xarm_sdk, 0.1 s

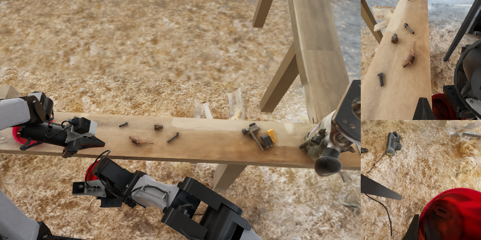R 174 268 -96, -9 67 -74, 98 20 6, 8. L 289 252 48, 7 -83 -55, -99 -11 4, 0. Camera 61 -11 766, 42 6 -91, 12 -99 -1
right.set_servo_cartesian([173.8, 268.2, -95.9, 175.6, -42.4, 104.3])
right.set_gripper_position(70)
left.set_servo_cartesian([289.0, 252.1, 48.5, 176.1, -56.8, -80.5])
left.set_gripper_position(0)

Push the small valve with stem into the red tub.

right.set_servo_cartesian([182.0, 256.6, -74.4, 173.6, -43.6, 104.0])
right.set_gripper_position(0)
left.set_servo_cartesian([316.8, 213.7, 47.9, 179.1, -57.6, -86.8])
